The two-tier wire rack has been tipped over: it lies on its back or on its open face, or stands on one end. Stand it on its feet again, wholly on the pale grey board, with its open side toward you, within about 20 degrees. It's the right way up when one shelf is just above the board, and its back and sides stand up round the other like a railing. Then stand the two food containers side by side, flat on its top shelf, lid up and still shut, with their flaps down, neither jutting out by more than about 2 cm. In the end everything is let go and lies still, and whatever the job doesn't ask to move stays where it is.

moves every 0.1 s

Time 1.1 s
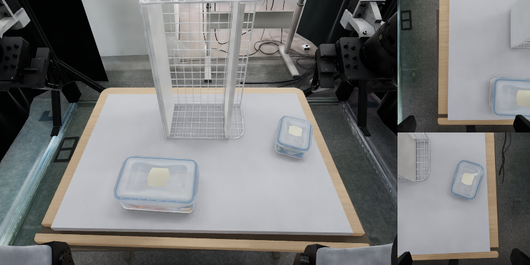C549 R563566336499590544600501500095 L427565334501589545600500499095

R494506505505500500500 L515498503502500500500
R487512509510500499500 L529495506505500499500
R485512511513500499500 L534494507506500499500
R484505517518500498500 L534490506509498499500
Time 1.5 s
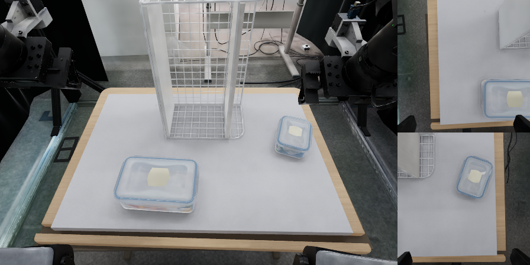C549 R559573336497589546600502502095 L436565336503588547600499494095

R485501523522502498500 L534487507510495499500
R483505525523502498500 L538487508511495499500
R489499522520503498500 L525488507509494498500
R490496523521504499500 L523489508510493498460
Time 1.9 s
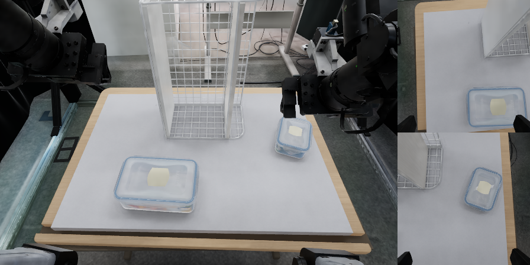C549 R553580338498582557600501503095 L449563338505584553600499493085

R488496525523504499500 L526487509511493498460
R483503523523503499500 L536486509513495499475
R488497520520503499500 L526487508511495498495
R489493521521504499460 L523487510512493498500
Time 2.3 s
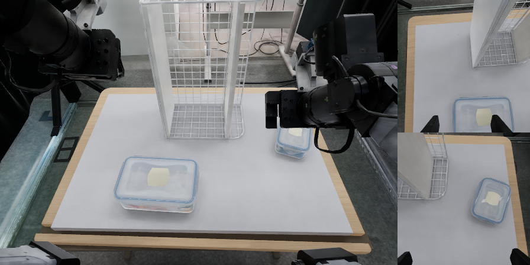C549 R547586341498574567600499504085 L460561340506579561600499492051

R488492522523504500460 L526487511513493498500
R483498520524503500474 L536487512515495499500
R489493517521504500494 L526490511513495499500
R489489518522504501500 L524489514513493499500
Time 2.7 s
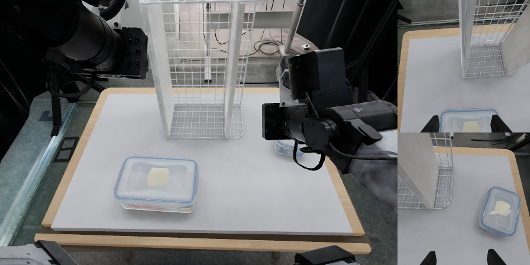C549 R542592343499565576600497504050 L472559341506572569600500492051

R489487519524505501500 L527487514515493498500
R485492517524504501500 L536485515517495498500
R490489514520504502500 L527487513514495498500
R491485515521505502500 L526486515514494498500
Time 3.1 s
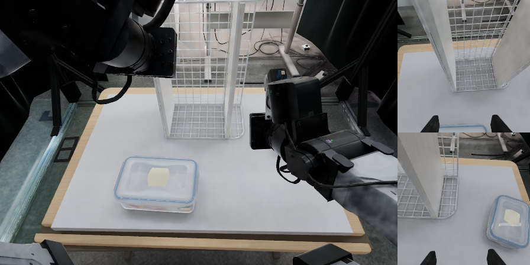C549 R537596345499556583600495504050 L483558344506563577600500492051

R491483515522505503500 L528485516514494498500
R486489513522504503500 L536484516515495498500
R491487512519504503500 L528484513513496498500
R492485513518504503500 L527480515513496497500
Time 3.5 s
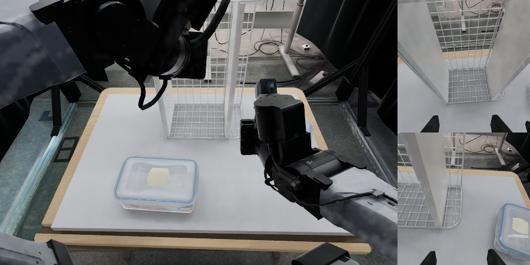C549 R533599346500545589600494504050 L493559347504556583600503493051

R492484513519504503500 L529475516514496496500
R488489512519503503500 L538474517515496496500
R491489509516503503500 L530480513512497496500
R493485510516503503500 L529482514511497497500
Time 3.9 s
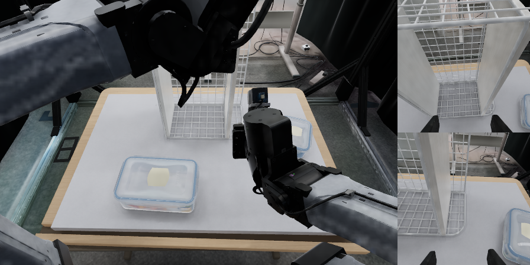C549 R530602348500537593600494502050 L505556351505548588600503493051

R493481511517503504500 L529480516511496497500
R490487511516503503500 L537478518511497497500
R492488509514502502500 L529482513509498498500
R492486510515503503500 L527487516508498499500
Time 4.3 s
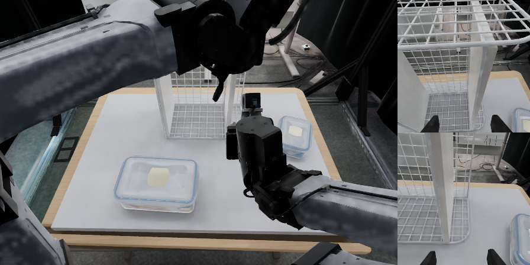C549 R527604350501530595600493502050 L515555356504542591600502494051

R492484511517503503500 L524487519508498499500
R491487511515502503500 L524486520508498499500
R490488513516502503500 L515489513506498499500
R489485515517502504500 L506489506504498499500
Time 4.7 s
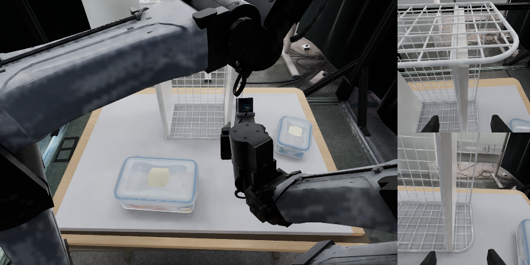C549 R524607353501524597600492501050 L522555361504538592600502495051

R490484513516502504500 L500487502503498499500
R493481512515502505500 L500487501503499499500
R495477513515502505500 L500491501
R496480513513502505500 L500494501
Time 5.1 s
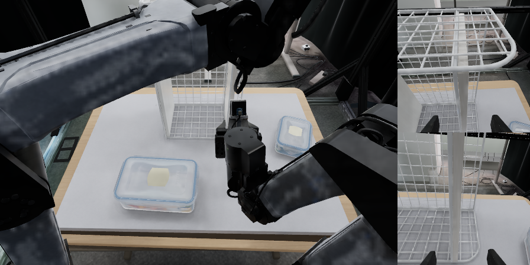C549 R522609356501518598600492500050 L522553362504537593600501496051

R496482513511502504500 L500494501
R496480513511502504500 L500495501
R496481513510502504500 L500498500
R497484513509501504500 L501500500
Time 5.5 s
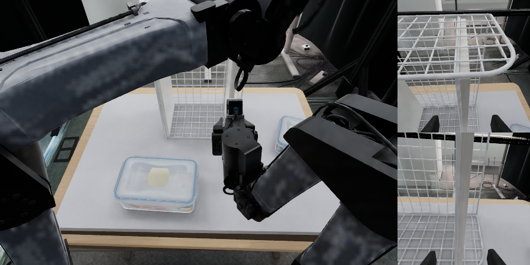C549 R520609359501514599600493500050 L522551362503535593600501496051

R498485511508501503500
R499485508508501503500
R499485506507501503500
R499485505506501503500
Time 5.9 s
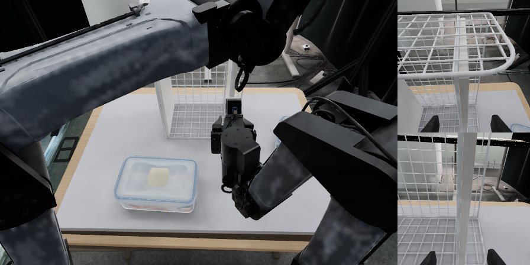C549 R520609360501512599600493500050 L522551362503536593600502496051

R499485505506501503500
R499486505506501503500
R500488504505501502500
R501494502503501501500
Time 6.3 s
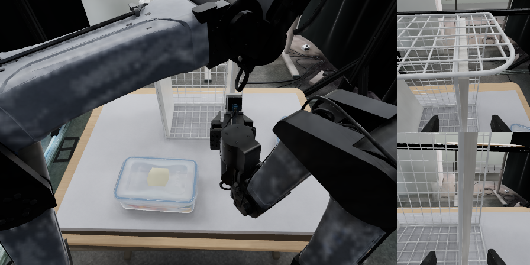C549 R519605361501507600600495500050 L522551362503536593600502496051

R502497501
hold
hold
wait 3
R501502511 L500502510
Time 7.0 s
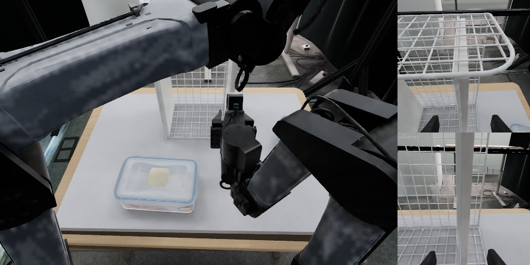C549 R520605361502506600600496498050 L522551362503535593600501496051

R502502520499500501500 L500504519
R501502522 L500505521
R498504519 L499508523500500500500
R494507516498496500500 L498508521
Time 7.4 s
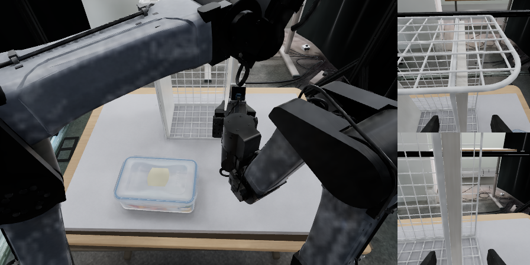C549 R522603368506504600600497495050 L522552367503535594600501496051

R494510514497496500500 L500506519
R495509512497497500500 L500506517
R495507510497497500500 L500505515
R495507506497497500500 L499504511
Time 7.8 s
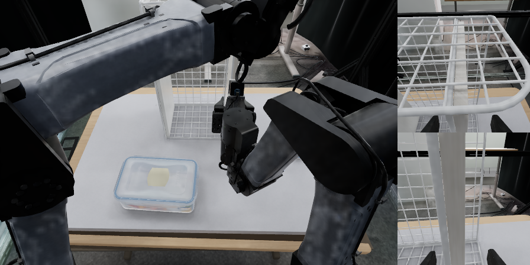C549 R522604373505504600600498495050 L523554371503535594600501496051

R495508506497497500500 L498503511
R495509506497497500500 L498504512
R496509508497497501500 L498505513
R496508506497497501500 L498506512
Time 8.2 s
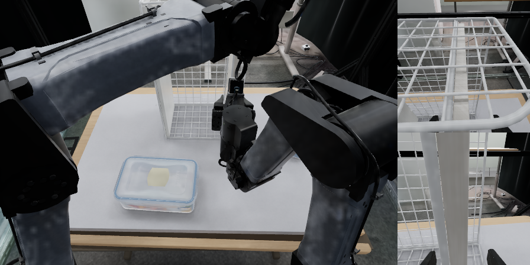C549 R522604375505504600600498495050 L523554373503534594600501496051

R496508504497497501500 L498505509
R495508501497497500460 L498503507499500499460
R495508501497497500460 L498502506499500499460
R495508500497497500469 L497502506499500499469
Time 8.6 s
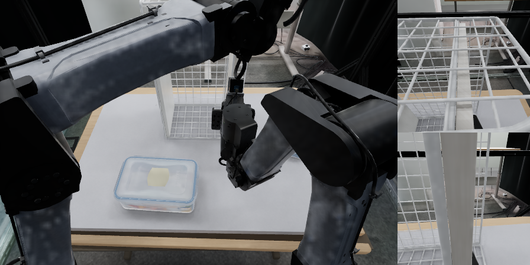C549 R521604375504504600600498496010 L522554374503535594600500496011

R496508500497497500489 L499503504499500500488
R497508500497498501490 L500503503499501500491
R497508500497498501490 L500503502499501501491
R498507499497499501490 L500503502500501501491
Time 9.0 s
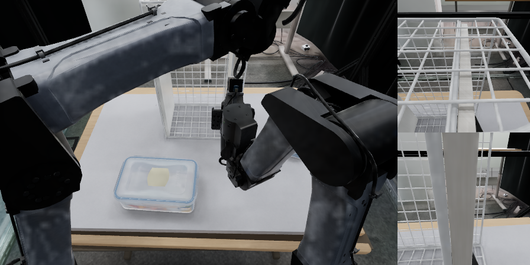C549 R521604375503504600600497497010 L522554374503535594600500497010

R498507499497499501490 L500503502
R498508499497499501491 L500503502
R499507499497499501491 L500503502
R499507499497499501491 L500503501
R499507499 L500503501
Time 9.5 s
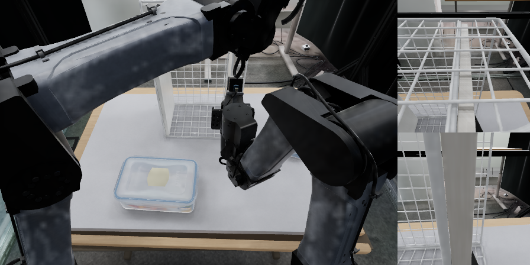C549 R521604376503504600600498497010 L522554374503535594600500496010

R499507498 L500503501
R499507498 L500503501
R500507498 L500503501
R501507499 L501503500
R501507499 L500503501
R501507498 L501503500
R500507498 L501503500
R501507498 L501503500
R501498498 L500494500
R501489498 L500485500
R500479498498500499491 L499475500
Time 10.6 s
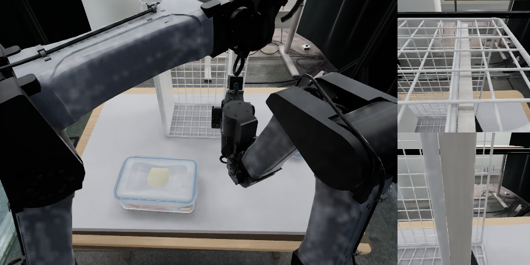C549 R521604376502507600600498498010 L522554376504536593600500496010

R501470498 L497466498500500499491
R496459497501501495491 L486456496501500496491
R491449499503501492491 L474445494503500492491
R484441500505500487491 L460439492504499487491
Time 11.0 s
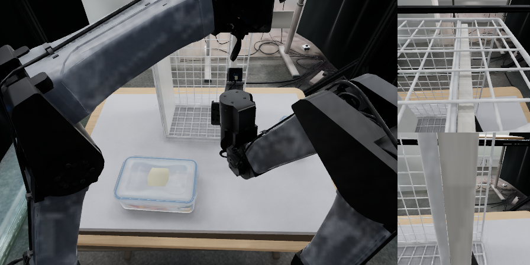C549 R521601375505516599600496496010 L521551378506541591600498494010

R480435502508499483491 L448434491506498483491
R483439501510498485491 L455438488507497485491
R484437500511497483491 L452438486507497483491
R486436499512498482491 L452438485508497482491
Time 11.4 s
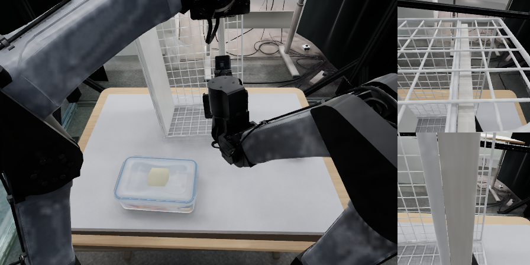C549 R516595376505519598599485498010 L511546380510543590599487496010

R489440499513498484491 L460442483509498484491
R493444499513498486491 L467444483509498486491
R495442498513499484491 L466444483509498484491
R494437498512499480491 L459442483509499480491
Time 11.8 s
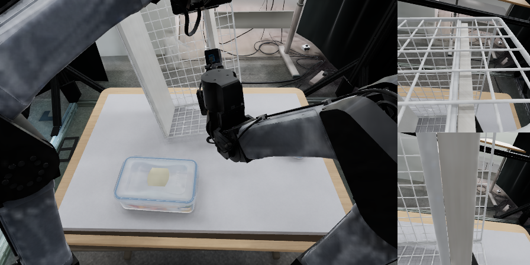C549 R513592376504519598597475501010 L503543380511544589597478499010

R494432497512499476491 L452441482509498475491
R498431496512499473491 L453443481510499473491
R504434495512500474491 L460448481510500473491
R509436495512501474491 L466451482511501473491
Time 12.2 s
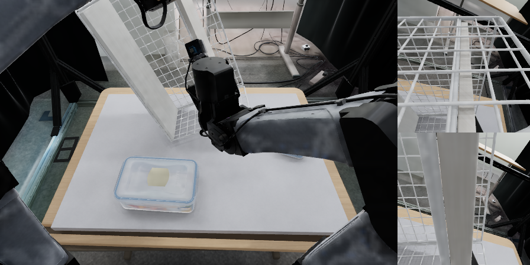C549 R508585375500519598590457508010 L488539378514543589591459505010

R513438494512502473491 L472456483511501473491
R516440494513503473491 L477460484512502473491
R519443493513504473491 L481465485512502473491
R521444493513505473491 L483469486512502473491
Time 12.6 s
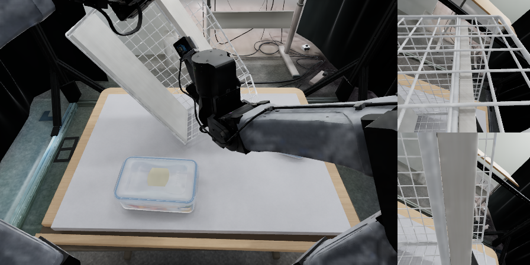C549 R507581374498518598579440512010 L479540376520539590580441508010

R523448492512505472491 L486474487512502472491
R524450492512505472491 L488479488512502472491
R524455492512506473491 L491485489512502473491
R524459492513506473491 L493490490512502473491
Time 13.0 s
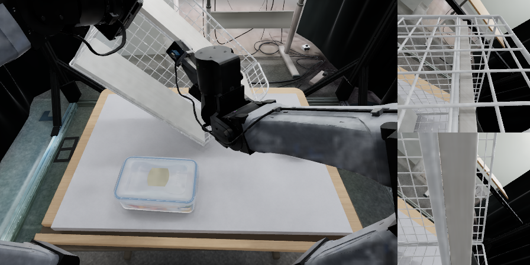C549 R508579372498517598564424515010 L471545373525533591565425510010

R523464491513506474491 L494496490512502474491
R523468491512506474491 L495501491511503474491
R520472491512507475491 L496506493511503475491
R517476491512506476491 L496509494511503476491
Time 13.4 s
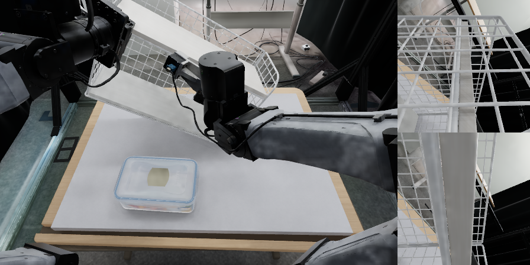C549 R509580371499515599544411514010 L466556370529526592546412511010

R516475492512506482491 L499498495511502481491
R512477493511506484491 L498498495511502483491
R508479493511505485491 L495500494511501484491
R507479494511505486491 L494497494511501485491
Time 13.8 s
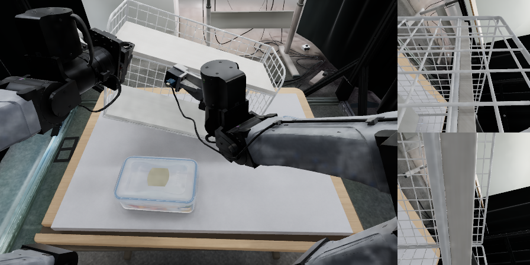C549 R511583370502515599527405514010 L464567369533522592529405512010

R503481495512505487491 L491498494512500486491
R500483496512505487491 L489500495512500486491
R501482496512505490491 L492495496512500488491
R501482496512505490491 L492494497512500489491
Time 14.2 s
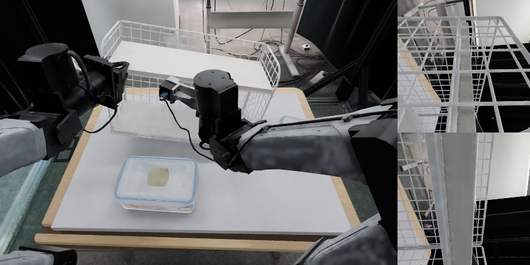C549 R508586369501514599514402513010 L459577368534517593516402512010

R503482496512506491491 L494492498512501490491
R502482496511506492491 L493492498512501490491
R504479497511506494491 L496485499512501492491
R505478497511506495491 L498481500512501494491
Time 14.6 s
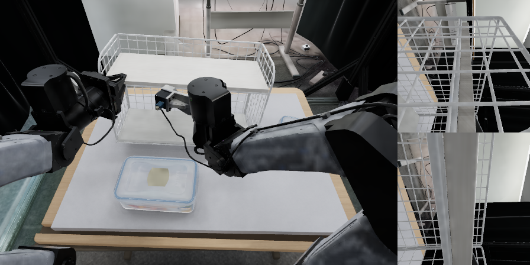C549 R505589369502513599504401513010 L456584367535514593507401512010

R506477497511506497491 L498479500512500495491
R505477497511506497491 L498478499512500495491
R505476497511506497491 L498477499512500495491
R506476497511506498491 L498476500512500496491
